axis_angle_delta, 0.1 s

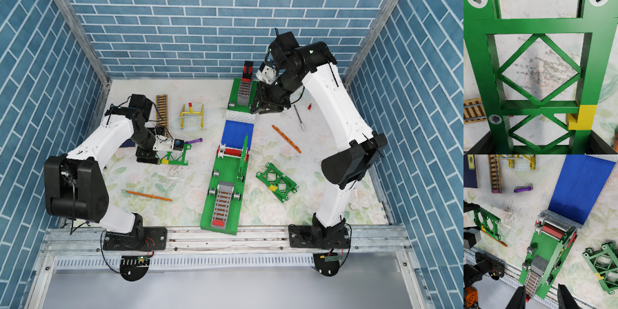R 319 -85 295, 8 46 -88, 14 -88 -45, 30. L 278 244 115, 13 -18 -98, -98 13 -16, 78. Camera -171 13 890, 49 -3 -87, -1 -100 2

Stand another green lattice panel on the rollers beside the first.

right position: 0.9 0.8 1.3; rotation: 0.66 -0.47 0.59 11.8; gripper: 3.0
left position: 2.6 -2.7 3.6; rotation: -0.45 -0.68 -0.58 13.4; gripper: 3.7
